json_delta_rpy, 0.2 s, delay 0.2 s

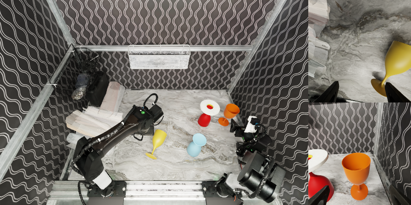R 325 -452 179, 99 -5 -10, -5 -100 -3, 95. L 258 127 181, 29 15 -95, 4 -99 -15, 70. Camera -120 56 908, 63 0 -78, 0 -100 0

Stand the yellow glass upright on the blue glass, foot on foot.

{"right": {"position": {"x": 0.0, "y": 0.2, "z": 0.5}, "grip": 1.00}, "left": {"position": {"x": 5.2, "y": -15.0, "z": -6.2}, "rotation": {"roll": -1.0, "pitch": 2.2, "yaw": -3.8}}}
